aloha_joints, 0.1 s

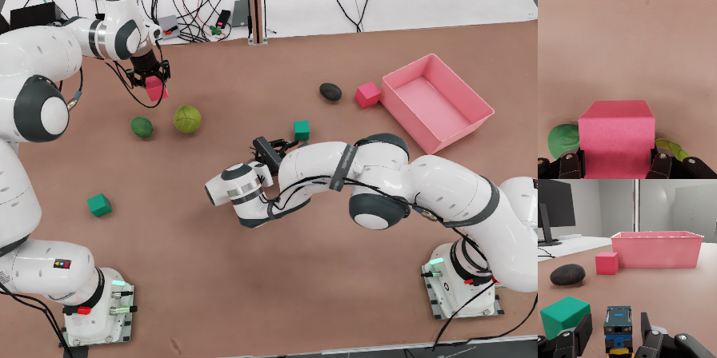R joints 67 65 2 -69 -56 73 145, 412 -109 69, 51 -84 -19, -86 -52 0, 55. L joints -9 31 -7 -95 4 125 -29, 656 373 138, -1 0 -100, 23 -97 0, 57. Camera -216 18 1115, 45 -1 -89, -7 -100 -2
[-0.153, 0.547, -0.114, -1.663, 0.065, 2.182, -0.510, 0.64, 1.175, 1.140, 0.042, -1.208, -0.976, 1.266, 2.529, 0.61]

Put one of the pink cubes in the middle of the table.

[-0.235, 0.379, -0.160, -1.838, 0.076, 2.191, -0.597, 0.19, 1.090, 0.914, 0.077, -1.402, -0.946, 1.365, 2.513, 0.61]
